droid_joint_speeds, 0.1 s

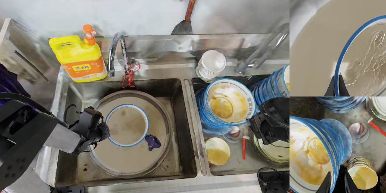R joints 37 65 32 -40 17 105, 202 -310 254, 40 -6 -92, -87 -34 -35, 21. L joints -27 111 22 24 7 -46, 238 254 98, 31 -30 -90, 24 -90 38, 4. Camera 64 119 846, 41 -6 -91, -6 -100 4

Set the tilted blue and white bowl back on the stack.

[-0.25, -0.56, -0.06, -0.24, -0.51, -0.71, 0.76, -0.01, 0.02, 0.00, 0.02, 0.01, 0.02, 1.00]
